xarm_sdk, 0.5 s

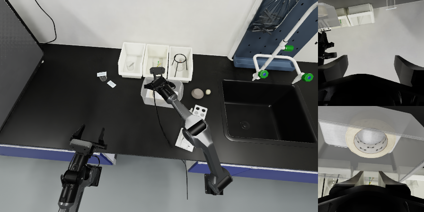R 489 6 132, 57 5 -82, -10 99 -1, 25. L 184 298 171, 100 -10 -2, 10 98 14, 86. Camera -98 -20 922, 50 2 -87, 6 -100 2
right.set_servo_cartesian([488.7, 5.6, 132.3, -179.2, 35.0, -173.5])
right.set_gripper_position(247)
left.set_servo_cartesian([184.0, 297.6, 171.1, 98.2, 81.7, 92.7])
left.set_gripper_position(850)

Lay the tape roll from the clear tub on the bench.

right.set_servo_cartesian([492.0, 6.8, 66.6, -179.7, 28.3, -173.9])
right.set_gripper_position(243)
